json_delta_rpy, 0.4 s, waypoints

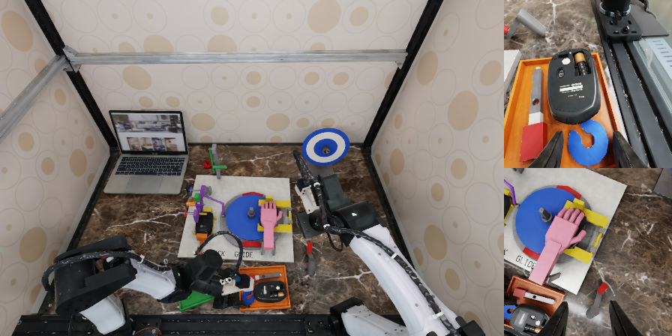R 242 -211 201, 46 19 -87, 37 -93 0, 42. L 91 -38 22, -10 -82 -56, -99 11 1, 50. Camera -135 -54 879, 65 0 -76, -1 -100 0

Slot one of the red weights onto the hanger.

{"right": {"position": {"x": -0.1, "y": 0.0, "z": -0.1}}, "left": {"position": {"x": 8.4, "y": 43.0, "z": 40.8}, "rotation": {"roll": -0.7, "pitch": -0.5, "yaw": 9.1}, "grip": 0.69}}
